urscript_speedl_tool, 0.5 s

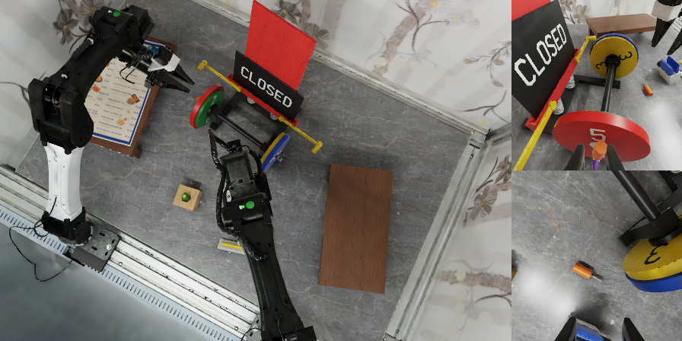R -27 895 129, -2 94 35, 97 -7 24, 37. L -175 867 372, 84 34 -42, -44 -2 -90, 20. Camera 1022, -1 98 18, 100 1 0

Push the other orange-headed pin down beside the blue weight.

speedl(in_tool([0.009, -0.032, 0.015, 0.05, -0.30, -0.61]), a=5) # right
rq_move(153) # right
speedl(in_tool([0.000, 0.000, 0.000, 0.00, 0.00, 0.00]), a=5) # left
rq_move(201) # left
